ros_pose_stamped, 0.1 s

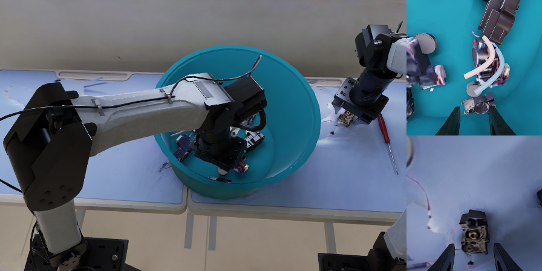R 368 -301 24, 3 0 -100, -57 -82 -2, 48. L 209 9 60, -3 -11 -99, -44 -89 11, 35. Camera -72 7 719, 47 6 -88, 7 -100 -3
right_pose: {position: {x: 0.3681, y: -0.3008, z: 0.0243}, orientation: {x: -0.954, y: 0.299, z: -0.015, w: 0.004}}
right_gripper: {position: 0.0478}
left_pose: {position: {x: 0.2094, y: 0.0086, z: 0.0599}, orientation: {x: 0.972, y: -0.227, z: -0.002, w: 0.056}}
left_gripper: {position: 0.0354}

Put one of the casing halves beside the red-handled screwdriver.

right_pose: {position: {x: 0.3627, y: -0.3000, z: 0.0148}, orientation: {x: -0.954, y: 0.299, z: -0.002, w: 0.003}}
right_gripper: {position: 0.0491}
left_pose: {position: {x: 0.2082, y: 0.0124, z: 0.0537}, orientation: {x: 0.973, y: -0.226, z: -0.005, w: 0.044}}
left_gripper: {position: 0.0358}
